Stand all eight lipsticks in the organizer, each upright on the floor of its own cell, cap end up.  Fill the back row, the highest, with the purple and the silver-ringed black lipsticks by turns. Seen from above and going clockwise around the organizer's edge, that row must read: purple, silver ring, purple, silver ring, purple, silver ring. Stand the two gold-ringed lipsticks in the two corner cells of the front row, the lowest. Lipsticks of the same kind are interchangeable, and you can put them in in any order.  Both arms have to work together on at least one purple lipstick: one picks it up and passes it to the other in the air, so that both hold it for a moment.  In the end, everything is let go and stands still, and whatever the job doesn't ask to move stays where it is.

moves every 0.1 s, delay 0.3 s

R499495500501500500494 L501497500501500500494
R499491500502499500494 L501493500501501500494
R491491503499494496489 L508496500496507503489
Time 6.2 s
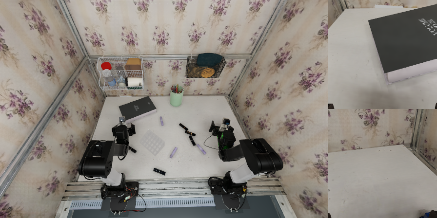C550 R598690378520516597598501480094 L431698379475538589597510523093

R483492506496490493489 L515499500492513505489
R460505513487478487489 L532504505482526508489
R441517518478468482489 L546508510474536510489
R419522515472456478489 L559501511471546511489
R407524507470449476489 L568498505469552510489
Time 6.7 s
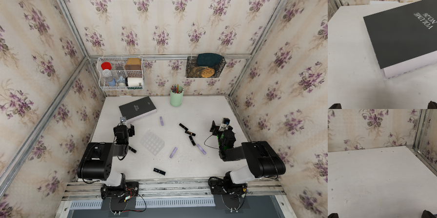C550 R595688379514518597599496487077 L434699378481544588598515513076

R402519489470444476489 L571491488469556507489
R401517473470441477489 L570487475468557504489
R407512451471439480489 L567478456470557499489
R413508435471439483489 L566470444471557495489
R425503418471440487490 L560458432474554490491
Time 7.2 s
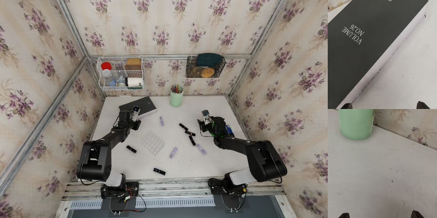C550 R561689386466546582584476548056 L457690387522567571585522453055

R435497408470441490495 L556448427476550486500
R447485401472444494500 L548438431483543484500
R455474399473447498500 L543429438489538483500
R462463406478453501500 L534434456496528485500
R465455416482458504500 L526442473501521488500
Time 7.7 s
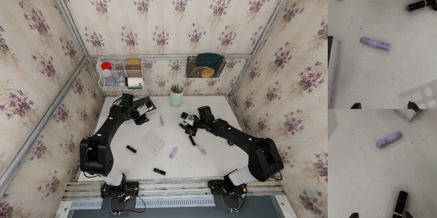C550 R531683367435568534532484593043 L477671375557575534546505411042

R471457437489468505500 L517465482500513492500
R476463454493477505500 L511480489499508495500
R486477470495486503500 L507493490497505496500
R492487480495491502500 L505496492497504497500
R497495487495494500500 L505497494497503497500
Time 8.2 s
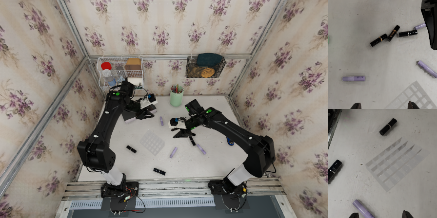C550 R514666342427568488481496598043 L487648366573567518519505402042

R499498489495496500500 L505496495498503497500
R499498490496496500500 L505496495498503497500
R499497490496496501500 L505496495498503497500
R499497490496496501500 L504496496499502497500
R499497490496497501500 L503497497
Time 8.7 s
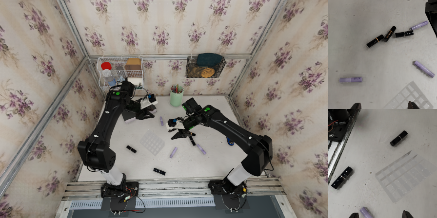C550 R511662338427566482474497596043 L487647365573566516518504402042

R499497492497497501500 L502498498
R499497494
R499498497
hold
hold
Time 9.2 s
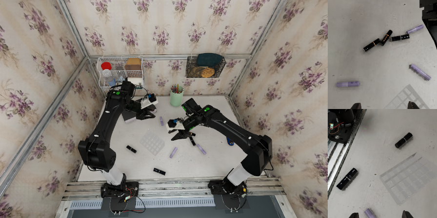C550 R511662336427565478471499596043 L489646364575564513516502401042

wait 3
R500505501502500497494
R500510501503500494494
R501530501510497484500
R504548502517495473500
R509561502524490464500
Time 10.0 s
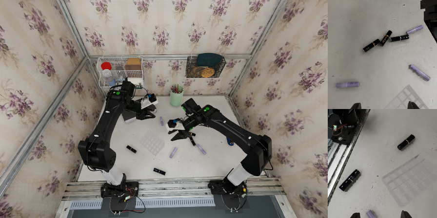C550 R510662335428565477469500595040 L489646364575564513516502401042

R515566504528487458500
R523561508532483456500
R528555511535480454500
R531543513537476455500
R531533515537473455500
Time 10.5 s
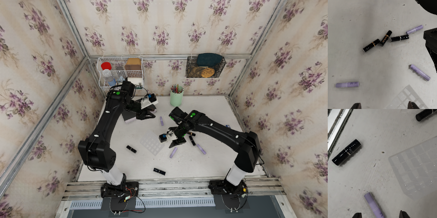C550 R508680331456588483454494589038 L489646364575564513516502401042

R523524510531475462500
R515518505525477469500
R511510504517485479500
R510504504512490486500
R510499508508496491500
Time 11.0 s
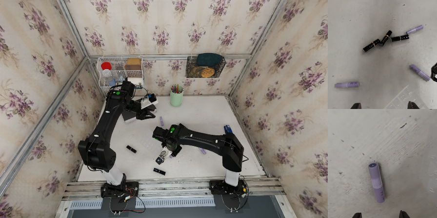C550 R513697329504599512423495564038 L489646364575564513516502401042

R510498509506498493500
R510499509505500494500
R511499507504500494500
R511499507504500495500
R511499506504500495500
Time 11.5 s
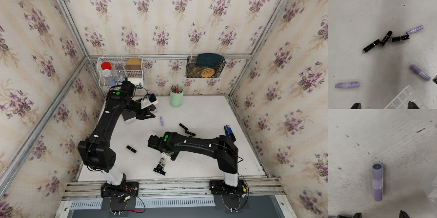C550 R512699327512597522416498554038 L489646364575564513516502401042

R509500505503500496500
R507500503502500496500
R505501502
R503501500
R501502500
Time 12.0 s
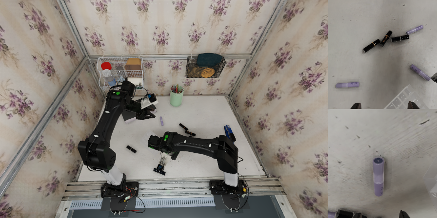C550 R514699329515596525416499554038 L489646364575564513516502401042

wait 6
R499505500
R499509501
R499520502
R498528502
R496535504
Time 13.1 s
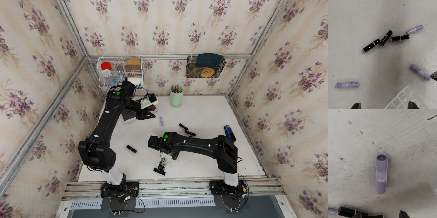C550 R515700329517595526416501554038 L489646364575564513516502401042

R494538505501501503500
R493534506501501504500
R493529506501501505500
R492519506501501505500
R493513505501501505500
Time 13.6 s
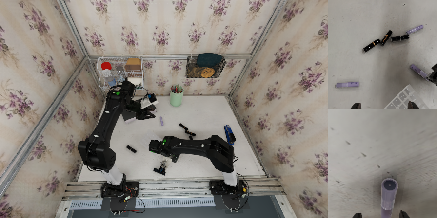C550 R517711329520595525416504554038 L489646364575564513516502401042

R494507504501501504500
R496504503501501503500
R497503503500501502494
R498503502500501502494
R499502502500501501489
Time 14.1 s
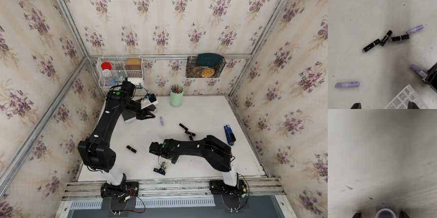C550 R515718329518595526416501554038 L489646364575564513516502401042

R499502502500501501489
R500502501500501501489
R501502501499501500489
R503502500499501500489
R504502499499501499491
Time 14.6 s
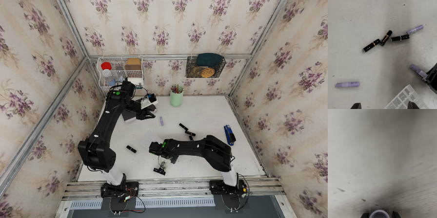C550 R514718330516595527416499554021 L489646364575564513516502401042

R504502499499501499492
R504501499499501499495
R504502499499501499495
R503496500500501500504 L491505500496496499500
R502490500501501502500 L482509500493492498500
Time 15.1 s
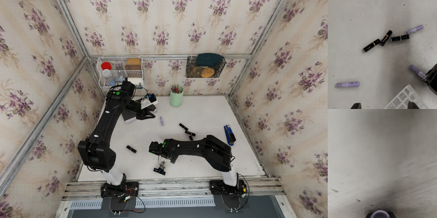C550 R514718330515595527416498554016 L489646364575564513516502401042

R500474501502501507500 L458522496485480494500
R499458502504501512500 L438530493479470489500
R490440505508503520500 L429536482475462484500
R481429508512505527500 L433536477475460481500
R470427514515513535500 L446538469477461478500
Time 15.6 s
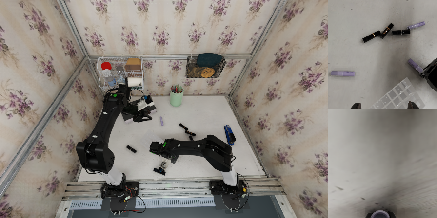C550 R515717330515595527416498554016 L480653363574565516528491404042

R463431521516521542500 L454538466479462477500
R452440530516530548500 L471529471485472481500
R446446537515537552500 L483517480491481486500
R442447541512540557500 L495503493497491491500
R442445543510541561500 L500497499500496494500
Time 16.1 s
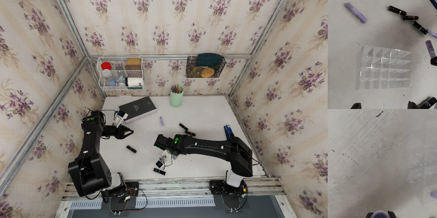C550 R509697333489592538429466562016 L452673350572559536567453443042

R445442543507541564500 L501494502501498495500
R448439542505540566500 L502495501501499496500
R453438539503538568500 L502495501501499496500
R459437537501536569500 L502496501501499496500
R465435534499533571500 L501496500500499497500
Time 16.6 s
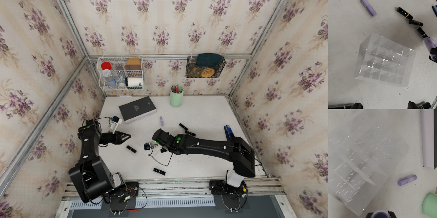C550 R493686346463573558492435576016 L449677346571557541570445454042

R470432533498531574500 L501498500
R477434529497528573500
R482436526497525572500
R488447522497520562500
R493456518498516553500
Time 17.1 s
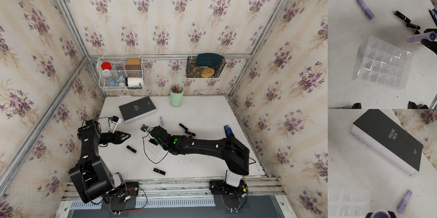C550 R481675357450544575561457566016 L449676347572555542569444454042

R496472514499512538500
R496485510500509526500
R496497507500506516500
R496504506500505510500
R496506506501504507500
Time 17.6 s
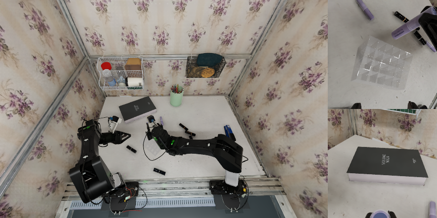C550 R478670364450525583586500552016 L449676347573554542569443454042

R496505506502504506500
R497498505502503507500
R497491504503503508500
R497482504504503510500
R496479504504503510500
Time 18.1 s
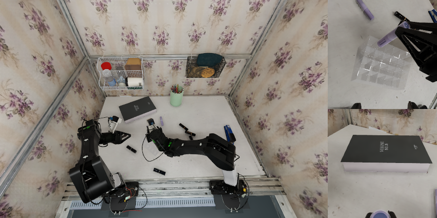C550 R477682365453530583587500549016 L449676347573554542569443454042

R496479503504503510500
R497479503504503509500
R496479503504503509500
R497479503504503509500
R496480503504502509500
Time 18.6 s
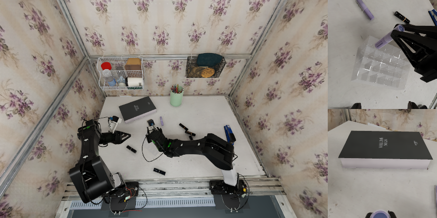C550 R477684366454531583587500549016 L449676347573554542569443454042

R496481502503501508500
R496485501502500506500
R497489500501500504500
R497492499
R497493499
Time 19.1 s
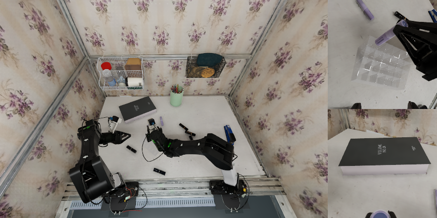C550 R477681366454526585588504547016 L449676347573554542569443454042

R498494499
R499496499
hold
hold
hold
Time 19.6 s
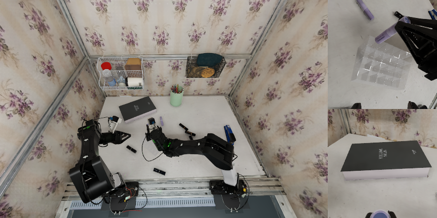C550 R477680367454524585589506546016 L449676347573554542569443454042

R500502499500499498500
R499505500500499497500
R499505500500499497500
R499508500500499496500
R499511500500499495500
R499511500500499495500
R499514500500499495500
R499517500499499494500
R499519500499499494500
R499521500499499494500
R499523500499499493500
R499522500499499494500
R499522500499499493500
R499522501499499494500
R499521501499499494500
